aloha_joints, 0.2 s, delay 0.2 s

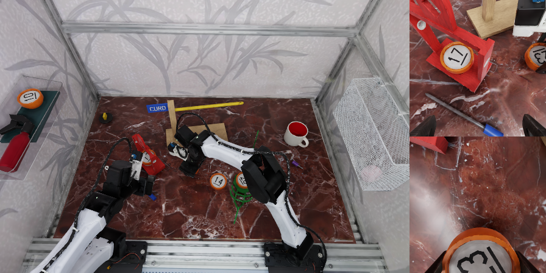R joints 48 131 104 -50 -4 -14, 322 68 35, 10 22 -97, 88 -47 -2, 68. L joints -16 42 26 -28 -1 -2, 240 237 125, 70 -18 -69, -25 -97 0, 87. Camera -146 6 945, 57 0 -82, 2 -100 1
[-0.288, 0.727, 0.448, -0.484, -0.025, -0.032, 0.91, 0.836, 2.284, 1.810, -0.876, -0.078, -0.245, 0.71]

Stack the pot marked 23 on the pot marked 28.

[-0.288, 0.727, 0.448, -0.484, -0.025, -0.032, 0.92, 0.774, 1.988, 1.538, -0.830, -0.076, -0.257, 0.60]
